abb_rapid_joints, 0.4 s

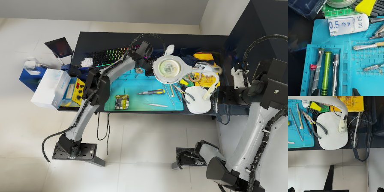R joints -22 63 91 -92 -9 -19, 190 -358 298, 46 -1 -89, -2 -100 0, 93. L joints -35 147 132 -40 26 44, 471 -104 60, 18 -65 -74, -98 -10 -14, 38. Camera -118 -35 849, 47 1 -88, 4 -100 1
T_ROB_R: MoveAbsJ [-22.2,63.1,90.9,-91.9,-9.3,-19.0], vmax, fine, tool0;
T_ROB_R: g_MoveTo 93.2;
T_ROB_L: MoveAbsJ [-34.9,147.0,131.7,-39.8,25.6,44.2], vmax, fine, tool0;
T_ROB_L: g_MoveTo 38.0;

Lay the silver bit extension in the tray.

T_ROB_L: MoveAbsJ [-31.5,131.4,109.5,-32.2,18.9,27.4], vmax, fine, tool0;
T_ROB_L: g_MoveTo 59.8;
